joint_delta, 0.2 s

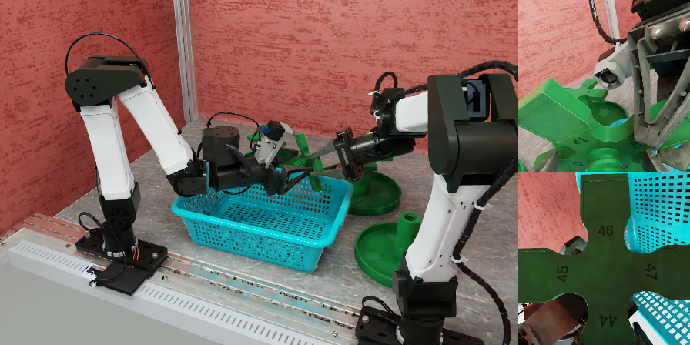R joints 24 78 51 -30 -61 49, 213 -53 193, -11 90 -42, -18 -43 -88, 32. L joints -63 87 20 65 -19 12, 232 -13 179, 73 -68 -4, -67 -71 -22, 60. Camera -559 -265 618, 80 35 -49, 40 -92 -1

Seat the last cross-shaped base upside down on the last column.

R500500500500499499468 L499495495500501500501
